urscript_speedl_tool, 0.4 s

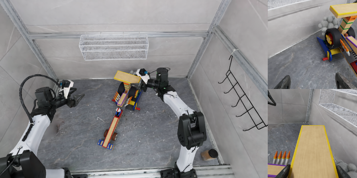R 15 639 565, -91 18 38, 35 -18 92, 63. L -309 653 473, 57 34 75, 80 -2 -60, 67. Camera 912, 2 79 61, 100 -2 0

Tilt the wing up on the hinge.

speedl(in_tool([0.007, -0.011, -0.001, -0.08, 0.00, -0.45]), a=5) # right
rq_move(95) # right
speedl(in_tool([0.000, 0.000, 0.000, 0.00, 0.00, 0.00]), a=5) # left
rq_move(63) # left
